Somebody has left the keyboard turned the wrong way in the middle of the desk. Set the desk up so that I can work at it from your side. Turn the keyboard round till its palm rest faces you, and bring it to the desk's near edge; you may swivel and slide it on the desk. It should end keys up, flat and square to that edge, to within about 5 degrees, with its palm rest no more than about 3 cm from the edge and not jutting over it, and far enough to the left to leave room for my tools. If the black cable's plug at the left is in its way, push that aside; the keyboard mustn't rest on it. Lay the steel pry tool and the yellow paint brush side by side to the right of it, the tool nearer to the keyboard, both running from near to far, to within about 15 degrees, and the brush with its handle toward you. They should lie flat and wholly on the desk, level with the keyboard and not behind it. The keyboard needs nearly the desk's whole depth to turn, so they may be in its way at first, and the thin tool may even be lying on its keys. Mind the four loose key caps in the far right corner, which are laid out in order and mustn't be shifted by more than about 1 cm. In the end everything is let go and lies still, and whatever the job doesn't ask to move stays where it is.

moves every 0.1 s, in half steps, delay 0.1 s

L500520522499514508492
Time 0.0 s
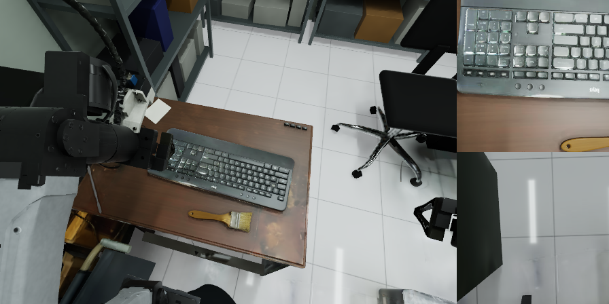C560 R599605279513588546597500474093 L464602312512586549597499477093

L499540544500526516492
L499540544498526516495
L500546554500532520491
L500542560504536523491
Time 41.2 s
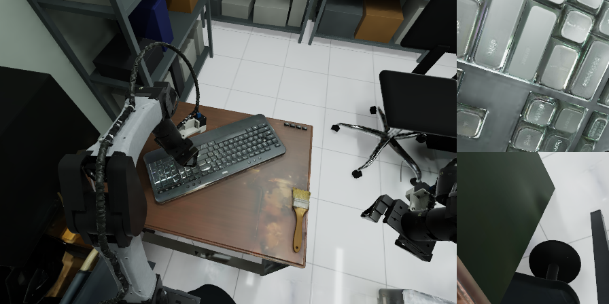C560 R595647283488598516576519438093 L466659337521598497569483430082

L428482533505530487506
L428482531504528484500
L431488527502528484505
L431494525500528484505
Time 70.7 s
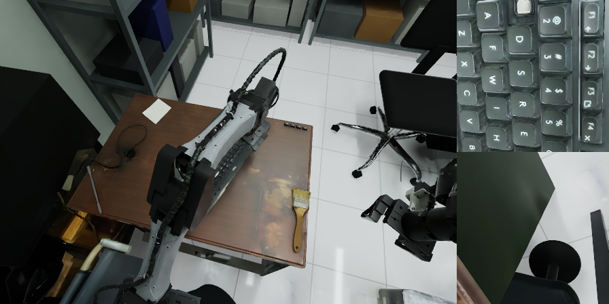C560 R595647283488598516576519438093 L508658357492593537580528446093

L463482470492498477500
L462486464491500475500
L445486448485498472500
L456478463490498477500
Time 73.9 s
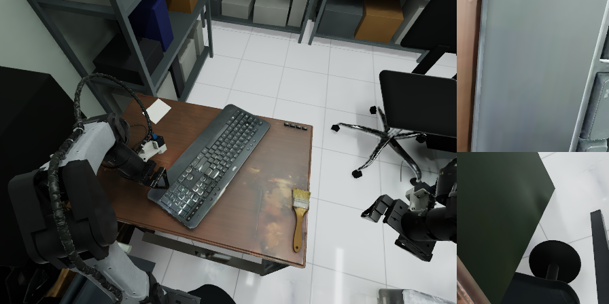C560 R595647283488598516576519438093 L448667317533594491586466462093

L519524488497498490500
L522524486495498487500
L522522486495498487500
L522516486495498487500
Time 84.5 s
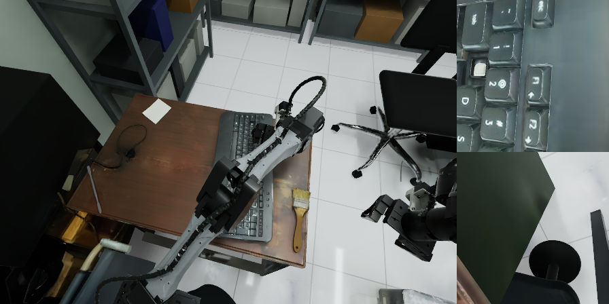C560 R595647283488598516576519438093 L534670364469573561592539500093

L502502496
L502502496
L500502496
L502502496
L502502496
L502502496
L500502496
L500502496
hold
L492500497
L482498500
L476496499498500504500
L471480505500498504500
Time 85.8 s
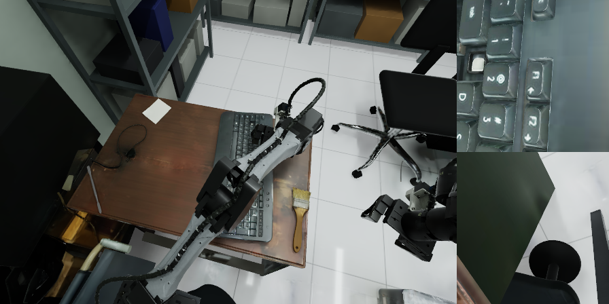C560 R595647283488598516576519438093 L533672363468573560592540500093

L459474508499496508500
L445472508499494512500
L432470511499492514500
L427472510498490516500
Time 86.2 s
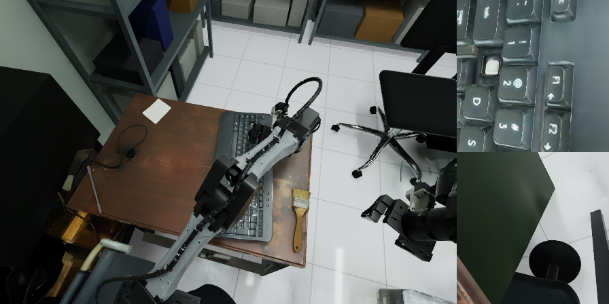C560 R595647283488598516576519438093 L530672364467573560591541501093

L414472515498488516500
L399472521496484516500
L385472526494482515500
L380474528494480515500
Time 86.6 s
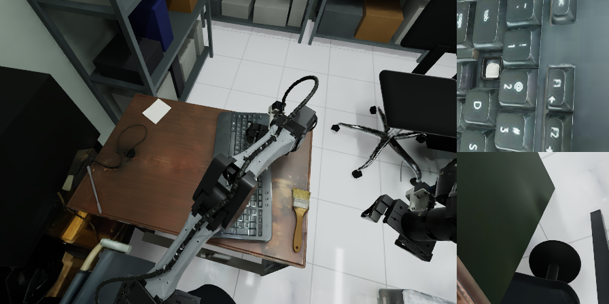C560 R595647283488598516576519438093 L527672366465573559591541503093

L383474524494480515500
L389474518496482516500
L394474515497482514500
L394474513495482513500
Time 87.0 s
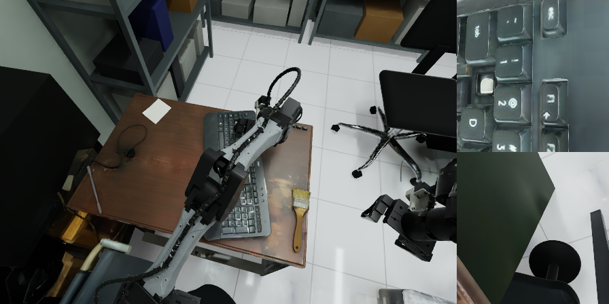C560 R595647283488598516576519438093 L517672369461574555590542508093

L390476512495480513500
L388476510495480513500
L391476506495478512500
L393476503495478512500
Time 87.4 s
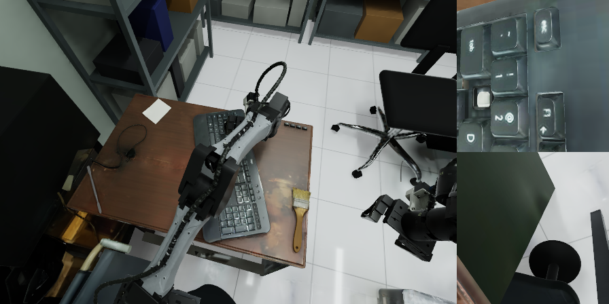C560 R595647283488598516576519438093 L508671372457575551589543513093

L392476499495478512500
L390476496493478511500
L388478494493476511500
L386476492493476511500
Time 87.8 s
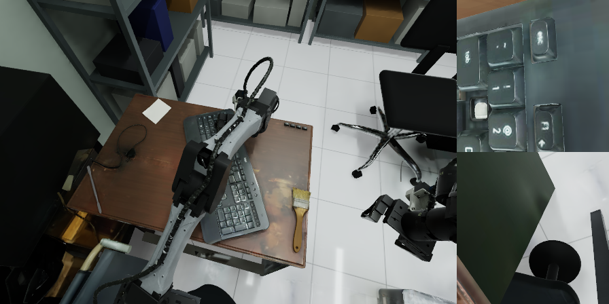C560 R595647283488598516576519438093 L499671373453576546588543520093

L388478490491476511500
L391478486491478511500
L391476482489478511500
L391476480489478511500
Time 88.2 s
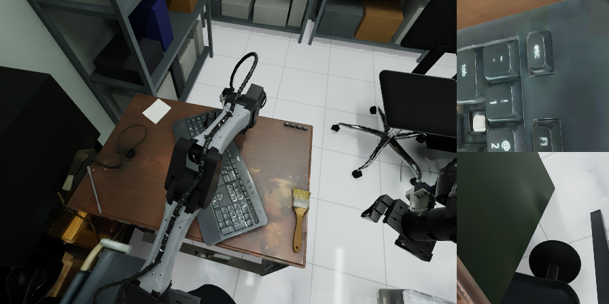C560 R595647283488598516576519438093 L490671374450577540587543526093

L392476478489478511500
L392478474487478511500
L393478470487478511500
L393476468487478511500
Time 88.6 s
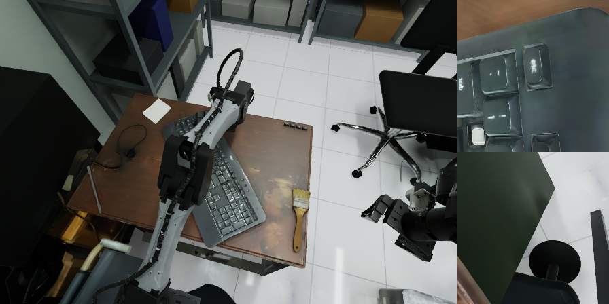C560 R595647283488598516576519438093 L481671374447578534585543531093

L394478459489484511500
L397478449489488511500
L441476472493494507500
L490476501498498504500
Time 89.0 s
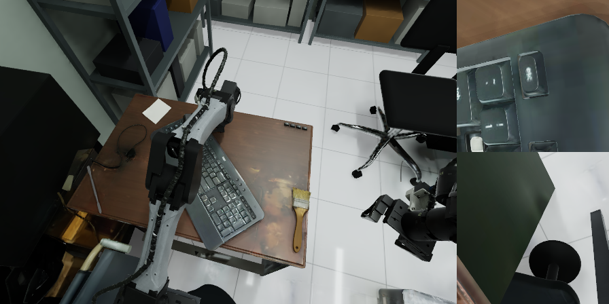C560 R595647283488598516576519438093 L471671370446579529582544536093

L520476518502502500500
L546482523506506497500
L559498516507510495500
L553478508507510495500
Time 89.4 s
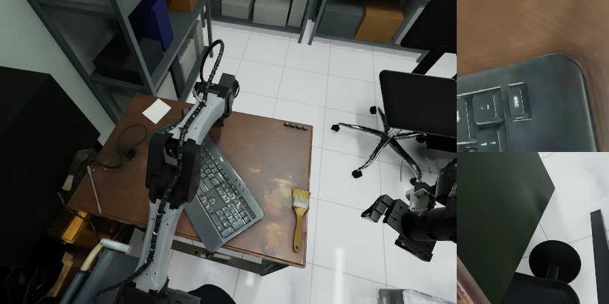C560 R595647283488598516576519438093 L475667375447578534584541537093

L541452508507508495500
L526432483508504485500
L519426454505502476500
L511450417495500469500
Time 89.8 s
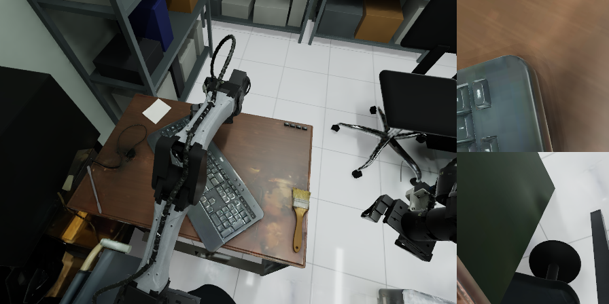C560 R595647283488598516576519438093 L481663372451579536586538534093

L515448413498498462500
L518456422498498460500
L522468424496498457500
L523480420494498457500
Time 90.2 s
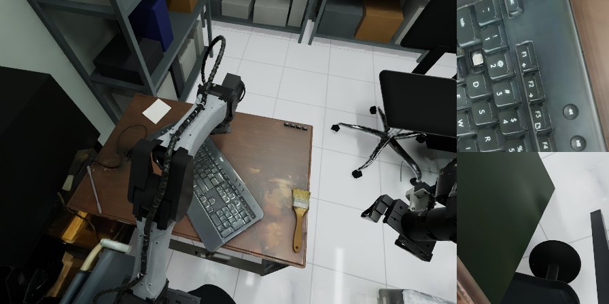C560 R595647283488598516576519438093 L481657358463587531591527533093

L519484420492496459500
L515480419493494457500
L515478419493494455500
L513480419493494457500
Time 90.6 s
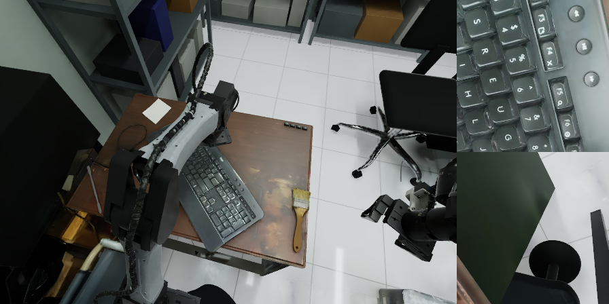C560 R595647283488598516576519438093 L483657344477594524593514533093

L515480417492494459500
L517482413490496459500
L517484417490496459500
L517484415488496459500
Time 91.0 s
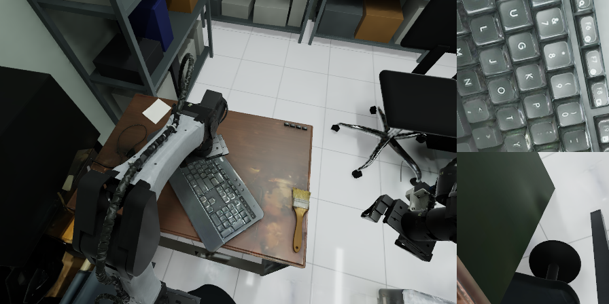C560 R595647283488598516576519438093 L483656330492598517594501535093

L517486413488496459500
L517488413488496461500
L517486411486496458500
L518486409486496458500
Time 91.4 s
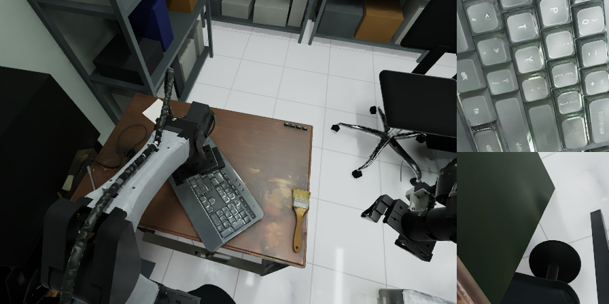C560 R595647283488598516576519438093 L484656318507599511592489538093

L518488409486496460500
L518488403484496460500
L521488402482496458500
L518488405482496460500
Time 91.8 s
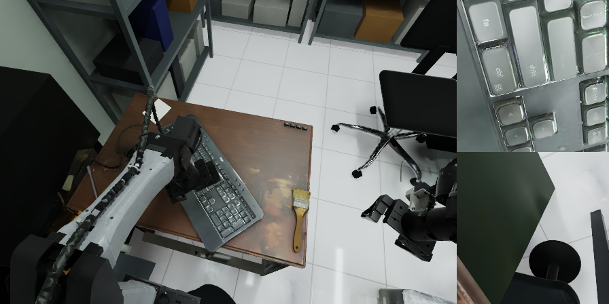C560 R595647283488598516576519438093 L485655305523597504588477542093

L519496401480498460500
L521502402480500460500
L519506412484500464500
L519522438489502471500
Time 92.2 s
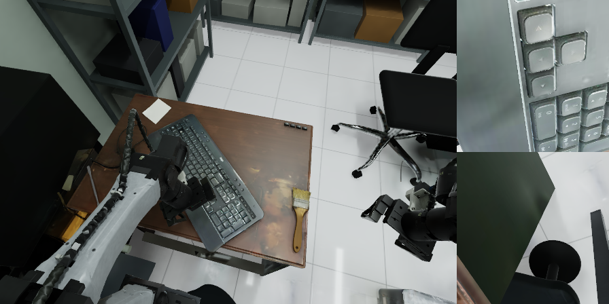C560 R595647283488598516576519438093 L485657292537593496583469547093

L518532464494502477500
L516536480498502482500
L517532494501502486500
L516528502503502488500
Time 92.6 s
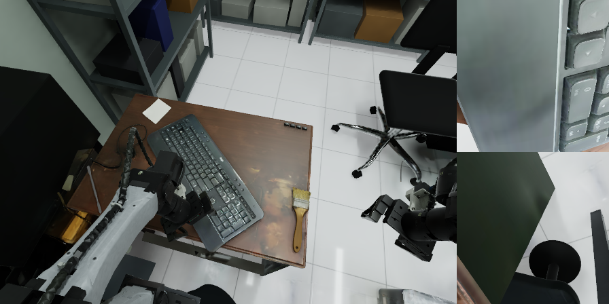C560 R595647283488598516576519438093 L486662287542591492581467548093

L516526504505502488500
L514522499503502490500
L516516498503502490500
L516514498501502490500
